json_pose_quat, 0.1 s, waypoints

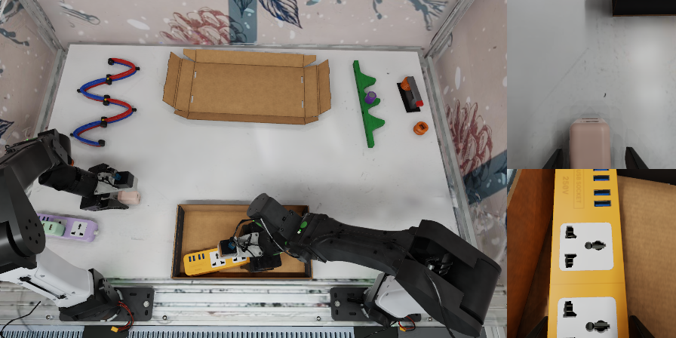R 113 1 22, -12 59 -80, 98 20 0, 59. L 249 295 32, -2 -58 -82, -100 1 1, 48. Camera -12 -4 847, 38 -2 -92, 0 -100 2
{"right": {"position": [0.113, 0.001, 0.022], "rotation": [0.244, -0.601, -0.734, -0.202], "gripper": 0.059}, "left": {"position": [0.249, 0.295, 0.032], "rotation": [0.219, 0.670, -0.678, 0.210], "gripper": 0.048}}

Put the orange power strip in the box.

{"right": {"position": [0.112, -0.001, 0.063], "rotation": [0.252, -0.597, -0.733, -0.208], "gripper": 0.060}, "left": {"position": [0.248, 0.299, 0.066], "rotation": [0.194, 0.684, -0.680, 0.178]}}
